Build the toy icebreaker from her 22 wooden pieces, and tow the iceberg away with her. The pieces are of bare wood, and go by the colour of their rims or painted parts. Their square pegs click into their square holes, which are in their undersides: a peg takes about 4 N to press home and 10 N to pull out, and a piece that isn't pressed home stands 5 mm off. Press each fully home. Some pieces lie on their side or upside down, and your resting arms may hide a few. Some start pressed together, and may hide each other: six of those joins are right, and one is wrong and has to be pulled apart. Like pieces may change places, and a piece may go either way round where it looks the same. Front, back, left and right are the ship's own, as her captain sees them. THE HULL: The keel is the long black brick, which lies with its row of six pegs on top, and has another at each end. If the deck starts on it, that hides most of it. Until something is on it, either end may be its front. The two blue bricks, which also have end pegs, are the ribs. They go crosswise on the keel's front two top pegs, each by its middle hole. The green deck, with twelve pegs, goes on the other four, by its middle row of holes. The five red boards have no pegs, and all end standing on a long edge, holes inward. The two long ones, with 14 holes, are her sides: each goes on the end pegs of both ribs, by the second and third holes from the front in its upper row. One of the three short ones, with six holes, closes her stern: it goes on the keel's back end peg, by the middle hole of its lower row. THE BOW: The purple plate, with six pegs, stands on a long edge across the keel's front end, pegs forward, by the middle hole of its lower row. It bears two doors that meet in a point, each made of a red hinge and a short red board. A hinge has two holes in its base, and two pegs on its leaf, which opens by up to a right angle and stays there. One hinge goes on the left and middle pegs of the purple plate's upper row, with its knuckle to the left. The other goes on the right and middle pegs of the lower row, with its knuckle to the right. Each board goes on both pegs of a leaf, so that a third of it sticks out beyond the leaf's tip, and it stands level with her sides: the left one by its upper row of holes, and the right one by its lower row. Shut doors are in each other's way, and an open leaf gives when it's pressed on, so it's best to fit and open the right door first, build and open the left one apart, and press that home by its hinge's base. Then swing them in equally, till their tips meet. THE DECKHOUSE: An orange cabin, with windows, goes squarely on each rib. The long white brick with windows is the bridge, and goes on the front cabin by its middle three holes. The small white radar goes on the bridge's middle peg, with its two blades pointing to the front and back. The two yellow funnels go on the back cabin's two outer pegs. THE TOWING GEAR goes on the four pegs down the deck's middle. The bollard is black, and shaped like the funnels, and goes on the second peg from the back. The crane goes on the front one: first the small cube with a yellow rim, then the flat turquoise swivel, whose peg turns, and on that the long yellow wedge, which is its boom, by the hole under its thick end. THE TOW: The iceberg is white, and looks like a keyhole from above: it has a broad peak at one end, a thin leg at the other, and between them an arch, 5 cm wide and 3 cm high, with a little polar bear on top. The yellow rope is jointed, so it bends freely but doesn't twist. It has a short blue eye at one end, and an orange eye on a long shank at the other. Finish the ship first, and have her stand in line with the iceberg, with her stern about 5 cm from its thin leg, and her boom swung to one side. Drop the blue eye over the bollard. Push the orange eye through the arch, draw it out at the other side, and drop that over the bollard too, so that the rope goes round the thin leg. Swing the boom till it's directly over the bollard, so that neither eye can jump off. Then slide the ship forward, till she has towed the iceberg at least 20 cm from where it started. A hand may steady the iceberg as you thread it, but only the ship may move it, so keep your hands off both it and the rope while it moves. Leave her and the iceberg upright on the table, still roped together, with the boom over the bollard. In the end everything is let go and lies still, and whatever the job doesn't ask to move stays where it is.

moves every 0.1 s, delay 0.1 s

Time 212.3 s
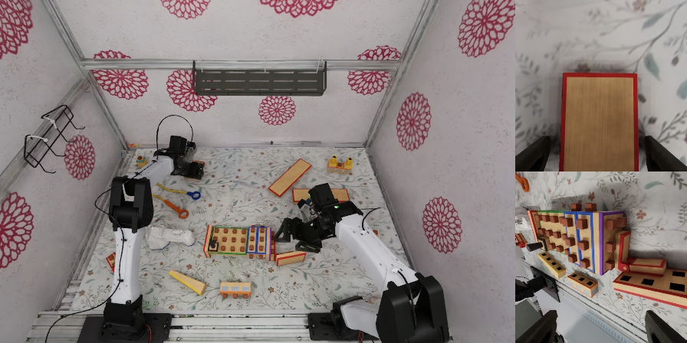C551 R520690334441581503580559495083 L426720431511587549598499481087

hold
hold
L501501499
hold
L501501499
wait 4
L500500499500500500460
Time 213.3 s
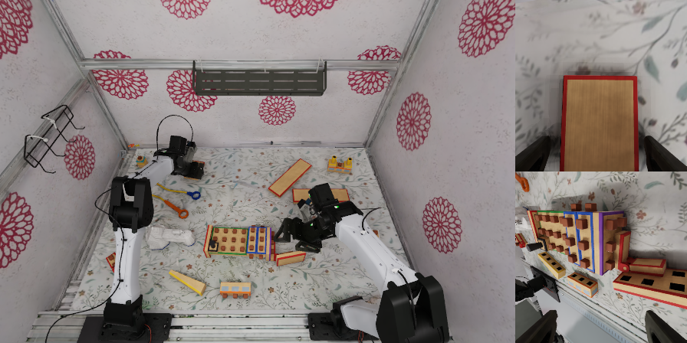C551 R520690334441581503580559495083 L426720431511586549598499481087

L500501499500500500460
L500501499500500500460
L500500499500500500460
L500501499500500500460
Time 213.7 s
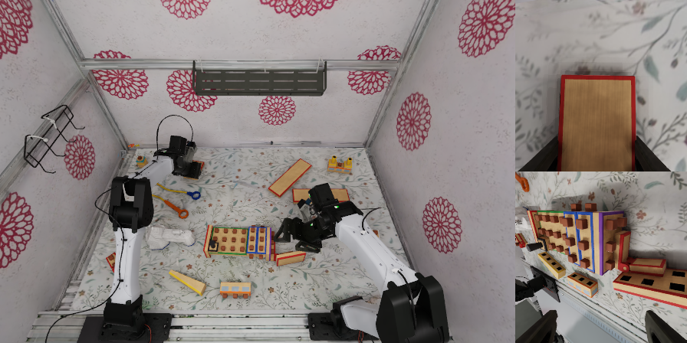C551 R520690334441581503580559495083 L426720431511586549598499481063

L500501499500500500460
L497485499
L494470499500499500490
L480456491500496500490
L469442484501493500490
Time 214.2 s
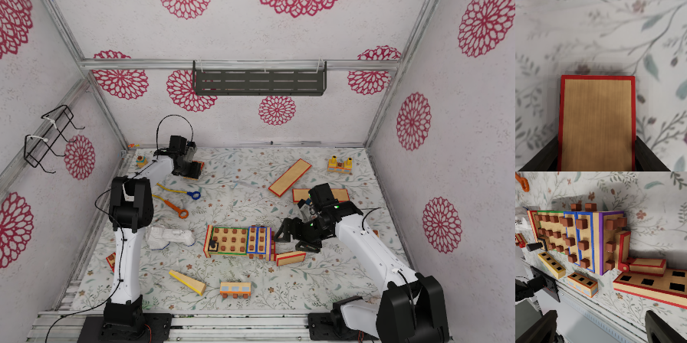C551 R520690334441581503580559495083 L426719430510587547598499481063

L459439479502490500490
L454441477503489500490
L456451476503489500490
L470469481501492500490
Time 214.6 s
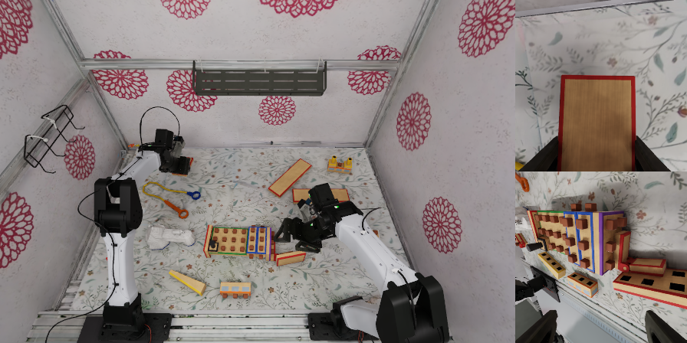C551 R520690334441581503580559495083 L414705425507586550599498489063

L473474478500492500490
L472473475500491500490
L466468470501490501490
L471466479503491501490
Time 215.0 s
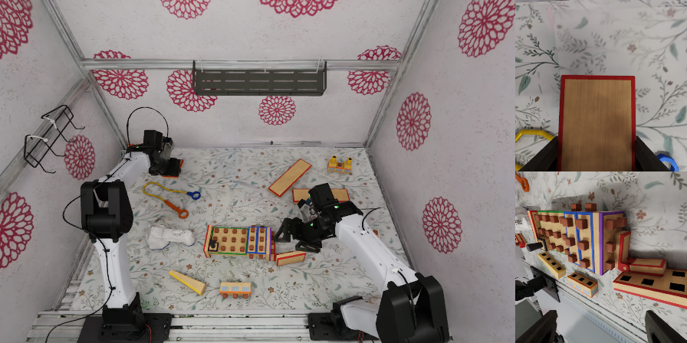C551 R520690334441581503580559495083 L408703417504588547600497495063

L470465478504491501490
L471469474503490501490
L468472467502489501490
L473472477503491501490
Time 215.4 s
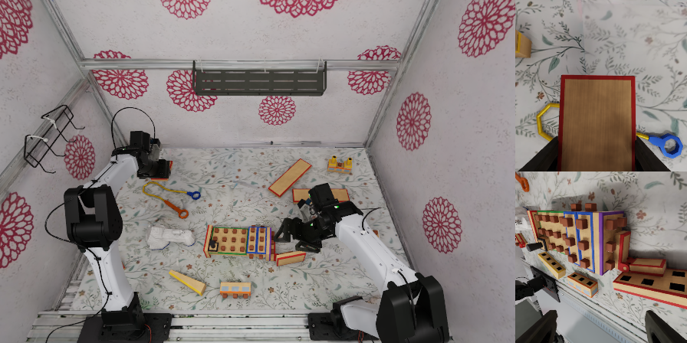C551 R520690334441581503580559495083 L401698411501588548600498502063

L473472475503491501490
L474474470503490501490
L471476462502489501490
L476476472503491502490
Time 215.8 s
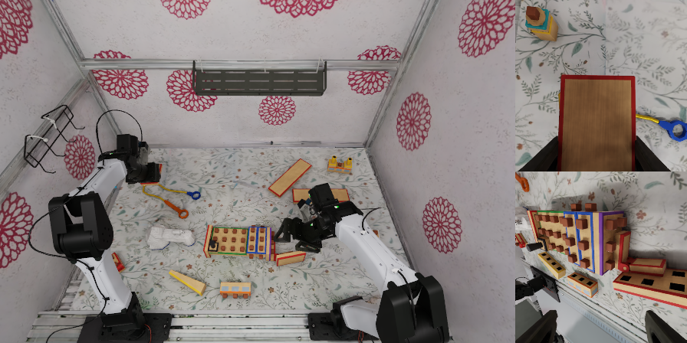C551 R520690334441581503580559495083 L394694403498588548600497509063

L476476473503491502490
L477480468502490501490
L474483459501489501490
L478482468502490501490
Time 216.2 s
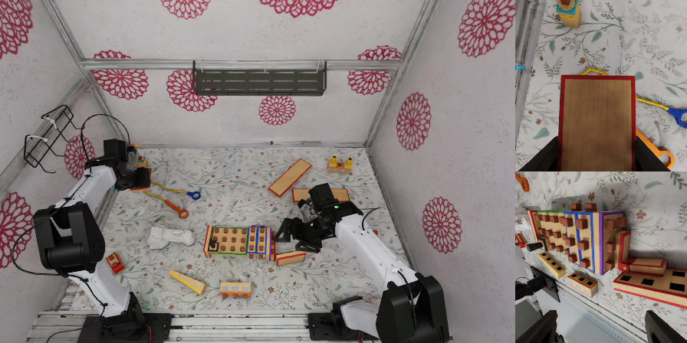C551 R520690334441581503580559495083 L387691392493588548598497518063

L480482468502490502490
L482485465502490502490
L479489456501488501490
L481487467502490502490
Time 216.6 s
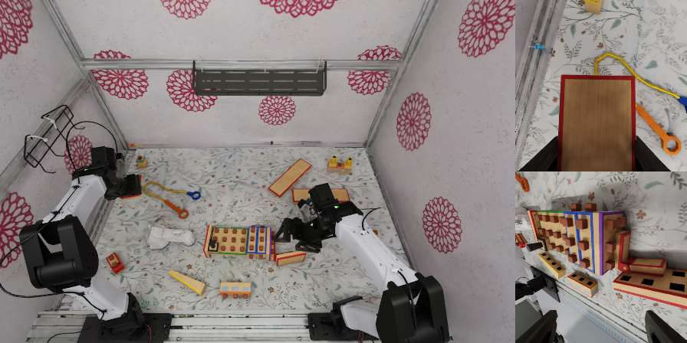C551 R520690334441581503580559495083 L382689382489588547596497526063

L482487467502490502490
L485491464502490502490
L483495455501488501490
L483495452502487502490
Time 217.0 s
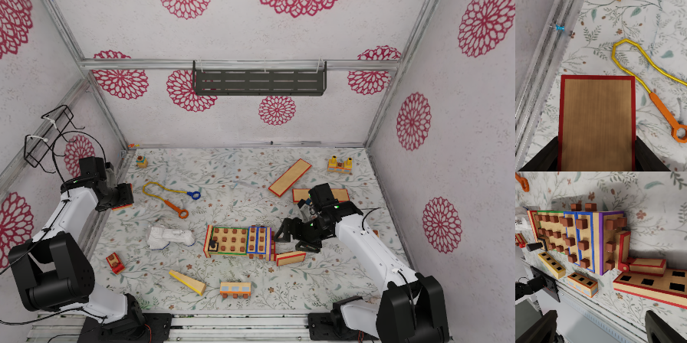C551 R520690334441581503580559495083 L379689373486588546594498533063

L484495453502487502490
L487498454501488502490
L488501455501487502490
L489504454501487502490
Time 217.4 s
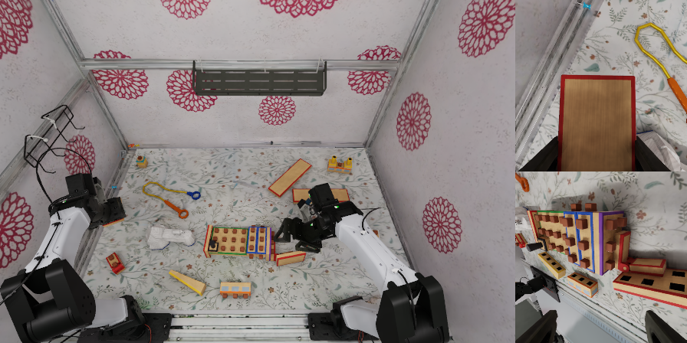C551 R520690334441581503580559495083 L375689357480587545589498545063

L491506455500487501490
L492508456501487501490
L494510456500487501490
L495512458500488502490
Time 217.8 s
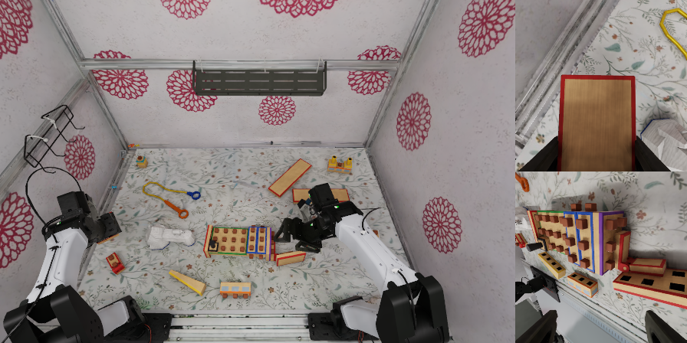C551 R520690334441581503580559495083 L374694343475587543584497554063

L496514461500488502490
L497516465500489502490
L497516470500490501490
L496512476501491502490
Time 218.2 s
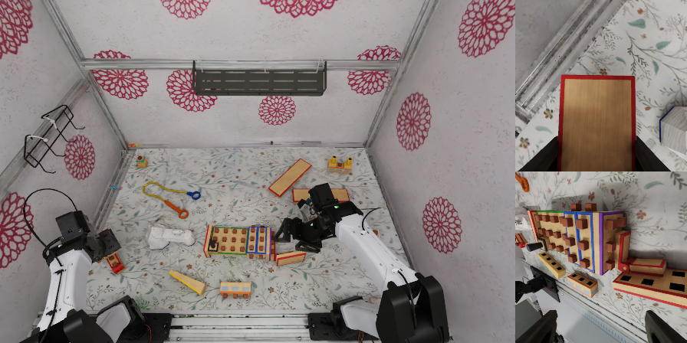C551 R520690334441581503580559495083 L374700332472587539579498562063

L495506485501493502490
L495505491502494503490
L494506496502495503490
L494507496502496503490
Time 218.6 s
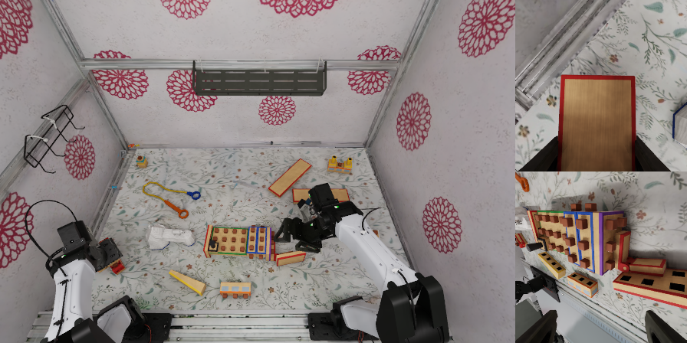C551 R520690334441581503580559495083 L374703329471588538576498565063

L493505497502496503490
L493503498502496503490
L493503499502497503490
L493504498502497503490
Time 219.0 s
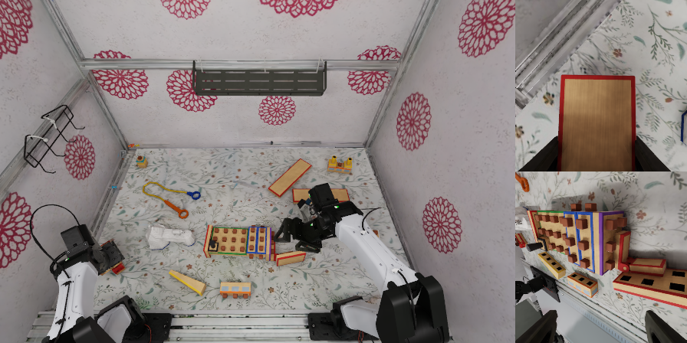C551 R520690334441581503580559495083 L375707328470588538576498565063

L493503498502497503490
L494500498502497503490
L494498499502497503490
L494496499501497503490
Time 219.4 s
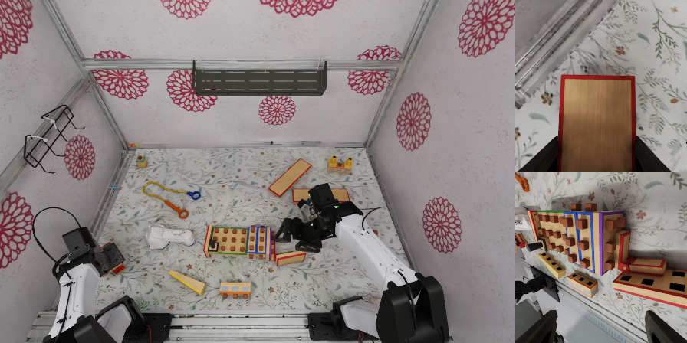C551 R520690334441581503580559495083 L374709328470587538575497566063

L495496499501497503490
L495496499501497502490
L495496499501498502490
L496496499
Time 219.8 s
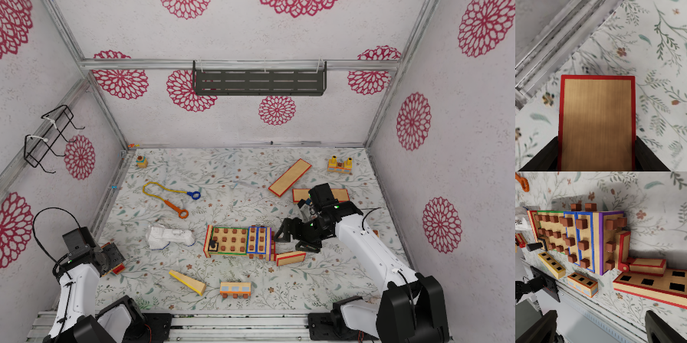C551 R520690334441581503580559495083 L374709327469587538575498567063

L496497499
L497497500
L498499500
hold
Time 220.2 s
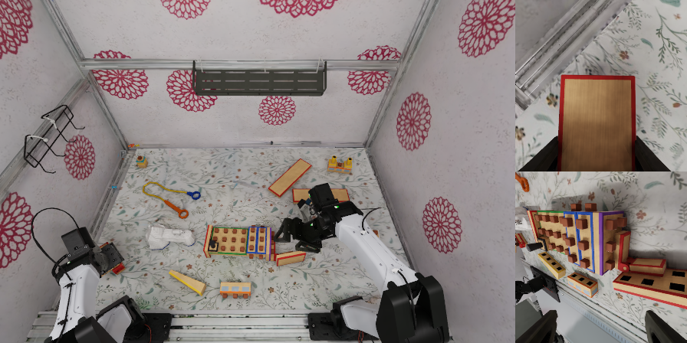C551 R520690334441581503580559495083 L373708327467587538574498567063

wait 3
L500501500
L500502501501499500490
hold
L501502500
L501503499
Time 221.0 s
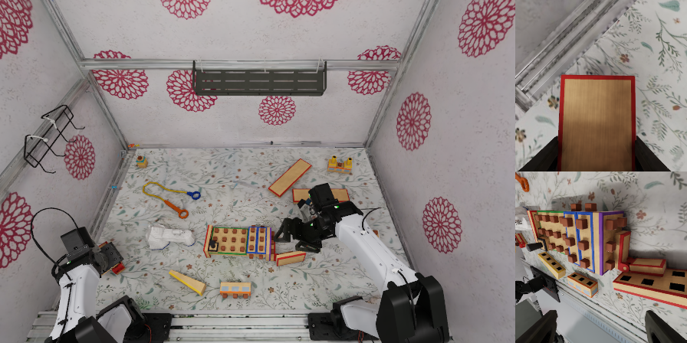C551 R520690334441581503580559495083 L372708328466586539573498568063

L502504498
L502504498
L501502499
L500501500
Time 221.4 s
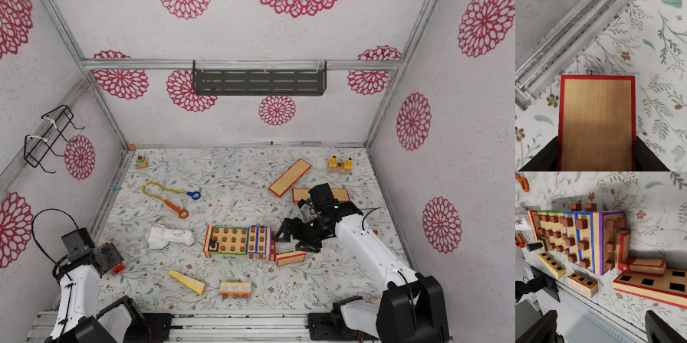C551 R520690334441581503580559495083 L373709327467586538573498568063

L500501501
L500502501
L500504500
L501503500
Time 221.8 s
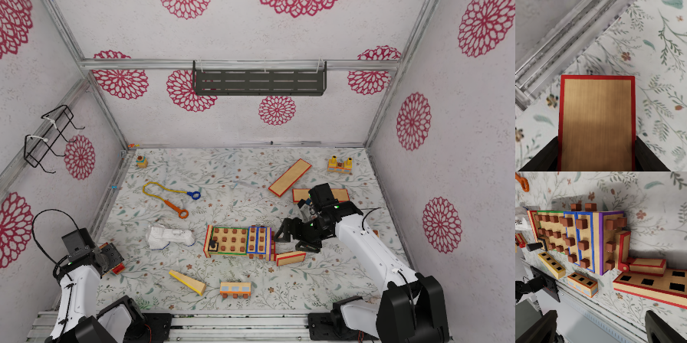C551 R520690334441581503580559495083 L373709327467586538573498568063

L501502500
hold
hold
L501504500
L502508499499501499490
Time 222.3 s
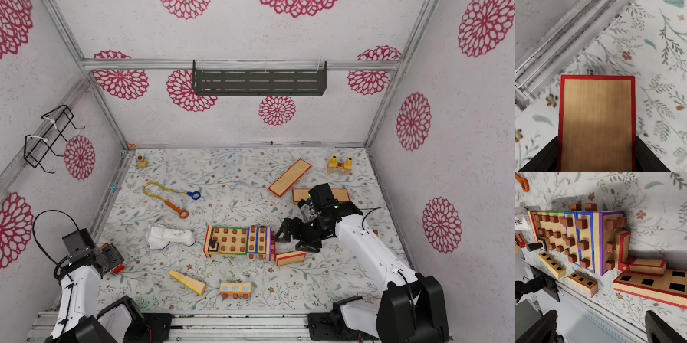C551 R520690334441581503580559495083 L373709327466586538573498569063

L509518490494501496490
L515526482489501492490
L515525481489501492490
L522535472484501489490
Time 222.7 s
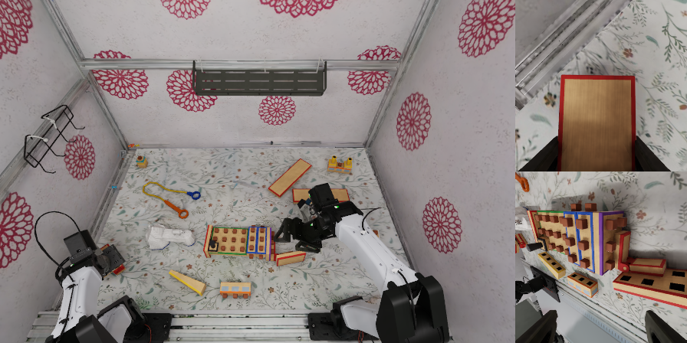C551 R520690334441581503580559495083 L373711327467586538573498569063

L528544463480501485490
L530545461479501484490
L530543462479501484490
L530543462479501485490
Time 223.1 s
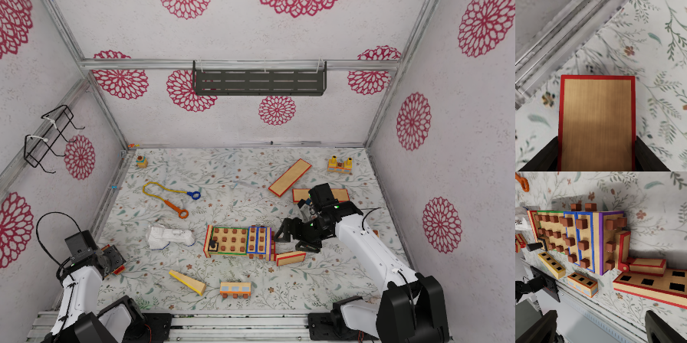C551 R520690334441581503580559495083 L373712327467587537573498569063

L521530473486501489490
L514519483491501494490
L506507493497501498490
L500498501501501501490
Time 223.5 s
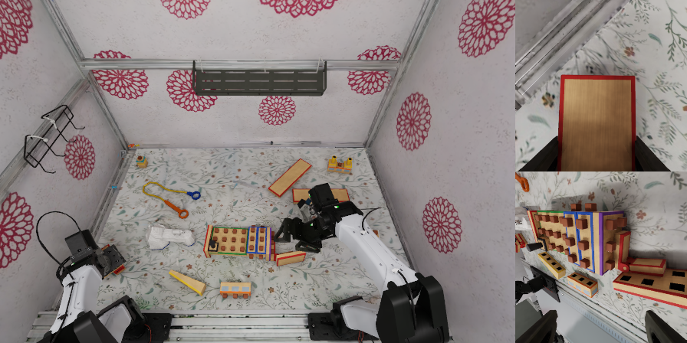C551 R520690334441581503580559495083 L373712327467587537572498569063

hold
hold
hold
hold
R496499507507496502488 L501485500
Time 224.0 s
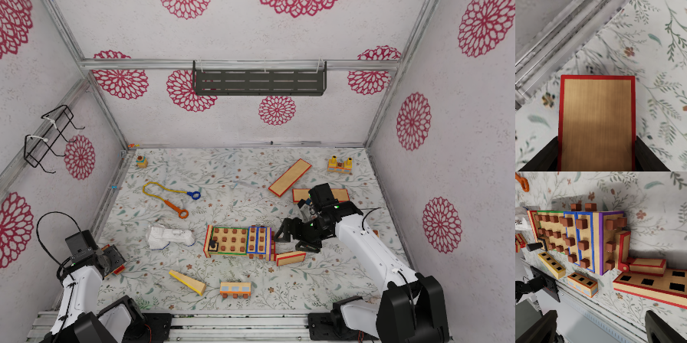C551 R520690334441581503580559495083 L373712327466586538572498569063

R492499514514493504488 L500470500500500500490
R490498518518491504493 L503457504501500499490
R490497520520490505500 L505449509504501498490
R489494521521490505500 L509452509503502496490
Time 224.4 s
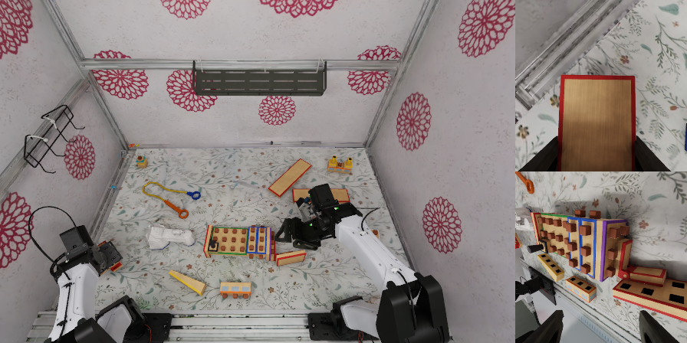C551 R519691337439579509579561504072 L372702329466585540573497568063

R488493520522490505500 L518464514504503490490
R487491520522490506500 L526473522505504486490
R487490519521490506500 L530481526506505484490
R486489518522489505500 L533483529507505483490
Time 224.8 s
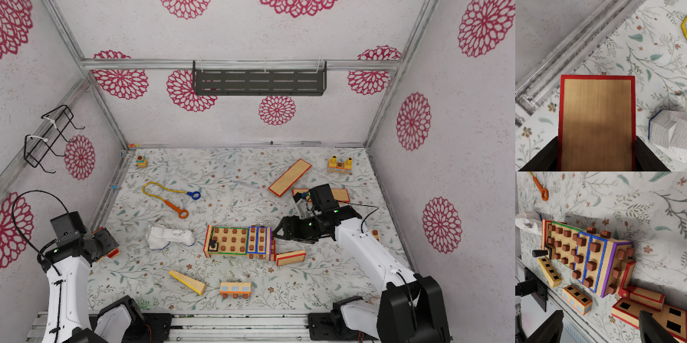C551 R517691342436575517577561519072 L377692335473585545575489565063

R486489517522489505500 L534481530508504482490
R487489516521489505500 L533478530509504483490
R487487516522489505500 L535476531509504482490
R487486516523489505500 L537476530508504481490
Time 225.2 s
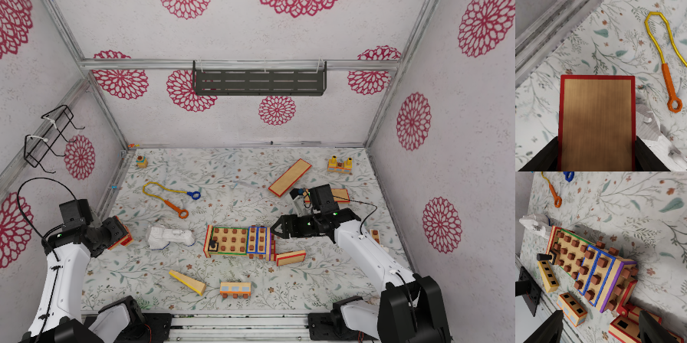C551 R515689346433570524573558534072 L385688344488585551575474560063

R487486515522490504500 L538477529507505481490
R487485514523490504500 L539476527506505481490
R486484514523489504500 L541476525505505480490
R487484513523490504500 L542476524505505480490
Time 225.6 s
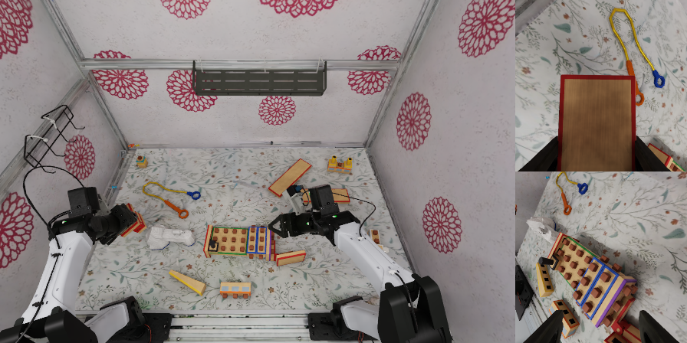C551 R513688350430564531570553548072 L396684353505583555573460555063

R487482513523490504500 L544475522504506480490
R487482512523490504500 L545475520503506479490
R487481511523490504500 L545474520502506480490
R487480510524490503500 L546474517501506479490
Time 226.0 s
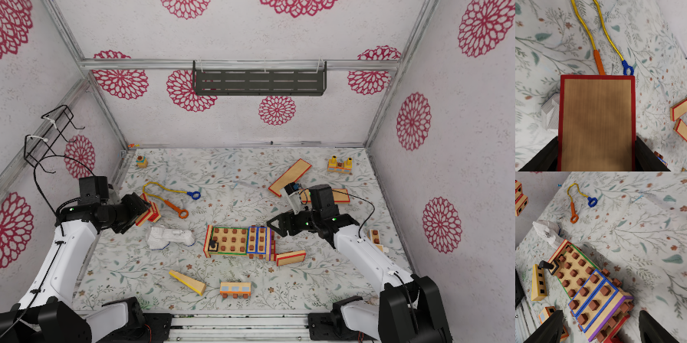C551 R511686353427559536566546559072 L406680358519581556569449550063

R487480509524490503500 L548474515500507479490
R488479509524490503500 L547475513499507479490
R488479509524491503500 L549474511498507479490
R488478508524491503500 L550474509497507479490
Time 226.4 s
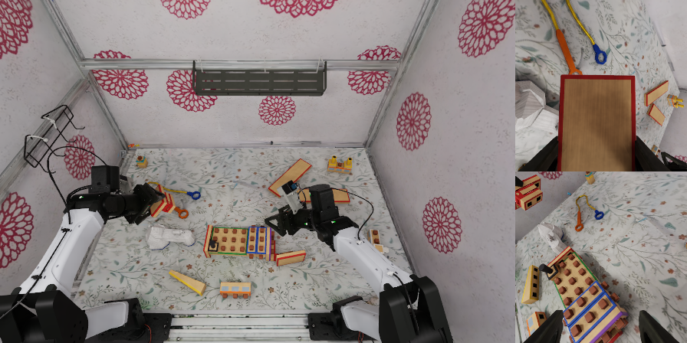C551 R510683355424551540561536570072 L419675363536577553563438547063

R489478507524491503500 L549473508496508480490
R489477506525491503500 L549473506495508480490
R489476505525491503500 L549473504494508480490
R490477504524492502500 L548475500494508481490
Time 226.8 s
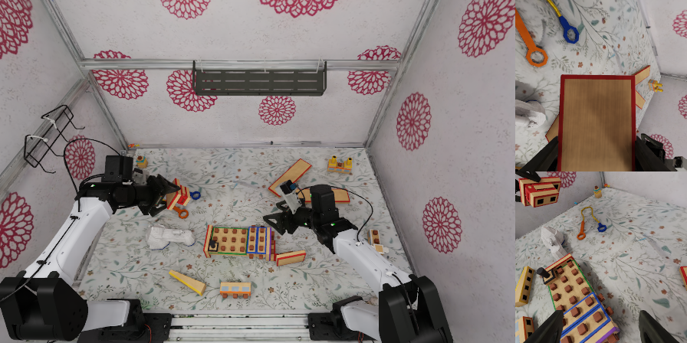C551 R508680357421543544557523579072 L433670367551572547555431546063

R490475503525492502500 L549474497492509481490
R490475502526492502500 L550473496492509481490
R490476501525492502500 L548474495491509482490
R490476501525493502500 L548475491490510482490
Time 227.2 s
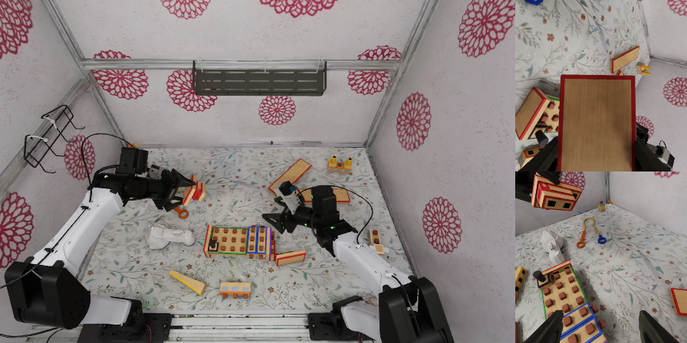C551 R506676358419534547552507585072 L448666367566566536548426548063

R491474500525493502500 L548474490489510482490
R491475499524493502500 L545474489489510483490
R492474499525493502500 L546474487488510483490
R492474498526494502500 L546473485487511484490
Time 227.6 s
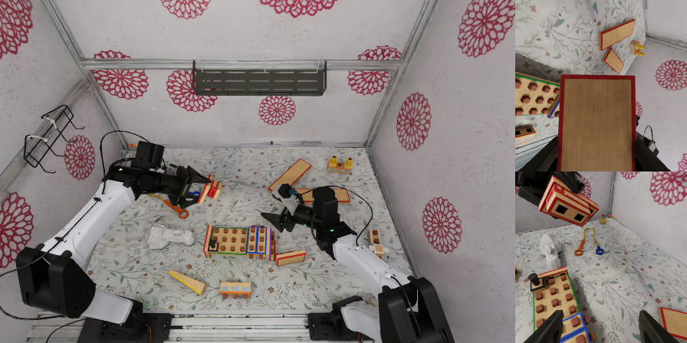C551 R505672359417526548549494587072 L460662365575561526543425551063

R493476497525494501500 L543475484488511485490
R493475495525494501500 L543474482487511485490
R493473495526494501500 L542475478485512485490
R493475494524495502500 L539475480486511486490
